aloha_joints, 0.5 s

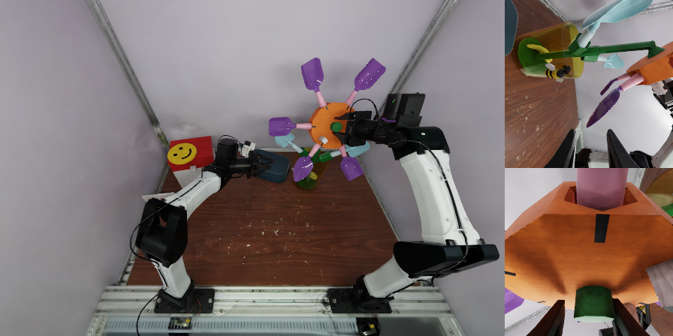R joints 1 97 119 -51 -23 90, 457 -227 417, 79 41 -46, -50 0 -87, 42. L joints -21 106 82 2 52 -65, 423 -1 258, 24 -95 -22, -6 -24 97, 33. Camera -49 63 800, 64 1 -77, 0 -100 -1
[-0.361, 1.842, 1.423, 0.035, 0.914, -1.131, 0.36, 0.023, 1.686, 2.083, -0.890, -0.396, 1.577, 0.45]

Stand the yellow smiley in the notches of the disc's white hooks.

[-0.303, 1.456, 0.887, 0.335, 0.447, -1.520, 0.35, -0.237, 1.448, 2.041, -1.214, -0.650, 1.305, 0.44]
